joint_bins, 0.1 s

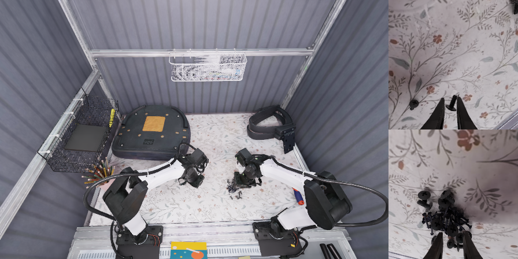R joints 27 84 45 -47 -10 31, 197 -166 31, -1 20 -98, -5 -98 -20, 24. L joints -46 95 60 -42 9 -7, 213 45 54, 6 -27 -96, -65 -74 17, 13. Camera -126 63 881, 64 -1 -77, -3 -100 -1

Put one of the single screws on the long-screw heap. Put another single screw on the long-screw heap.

128 127 129 127 128 128 81 125 133 135 127 128 124 0
